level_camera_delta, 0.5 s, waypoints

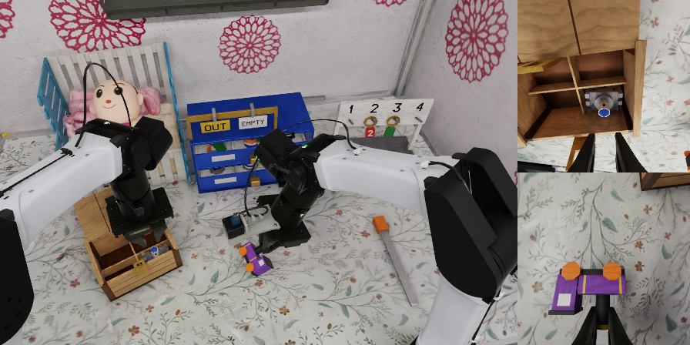R 13 665 395, -37 92 -11, -39 -5 92, 12. L -203 643 398, 0 100 -2, 91 1 42, 21. Camera 745, 0 76 66, 100 0 0

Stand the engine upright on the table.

R570478496520496449488 L500500500500500500501
